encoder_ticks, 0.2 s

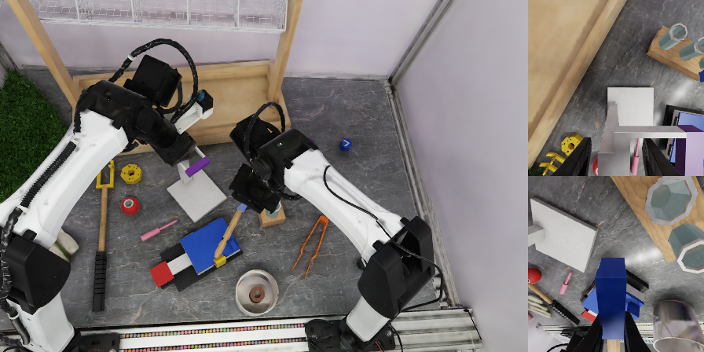R joints 35 104 90 -68 -14 62, 282 -63 135, -2 27 -96, -47 -85 -23, 17. L joints -28 111 111 -67 10 23, 392 70 197, 24 -31 -92, -79 -62 0, 44. Camera 5 -6 865, 42 -13 -90, -6 -99 11
2450,3237,3071,1275,1893,2754,17,1735,3316,3311,1290,2162,2312,44

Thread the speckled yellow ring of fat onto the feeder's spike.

2450,3237,3071,1275,1893,2754,0,1735,3314,3313,1283,2160,2318,0
